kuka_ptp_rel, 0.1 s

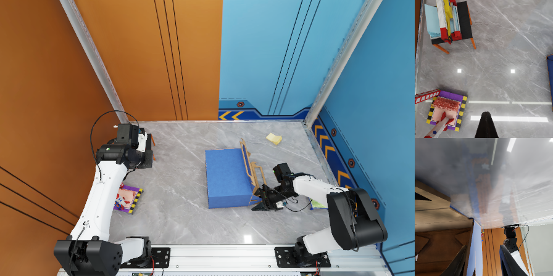R joints 11 84 38 -38 -48 102, 192 -141 47, -9 74 -67, -100 -5 8, 39. L joints -1 72 78 -66 0 0, 298 304 236, 50 -1 -87, -1 -100 0, 0. Camera -135 49 875, 65 1 -76, 0 -100 -1

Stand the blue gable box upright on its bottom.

R: GRIP(40.4)
L: GRIP(0.2)
